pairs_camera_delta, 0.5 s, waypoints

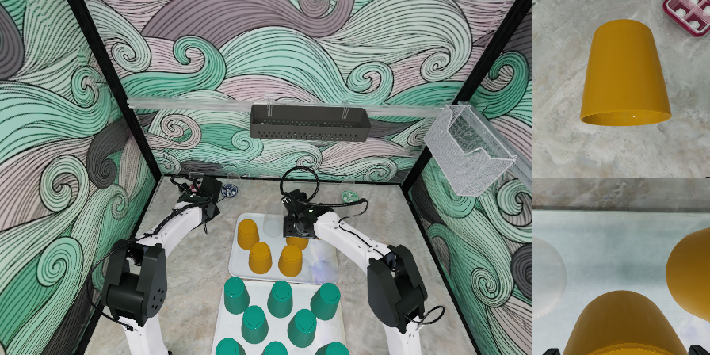R 118 185 893, 2 29 96, 100 3 -3, 73. L -254 138 888, -43 21 88, 76 -44 48, 91. Camera 852, 1 -69 -72

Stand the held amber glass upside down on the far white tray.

R: position x=+0 y=+6 z=+12 rotation rx=-0.2 ry=+0.3 rz=-0.2 grip=+14 | L: position x=-30 y=+6 z=+67 rotation rx=+1.0 ry=-0.5 rz=-1.1 grip=+1
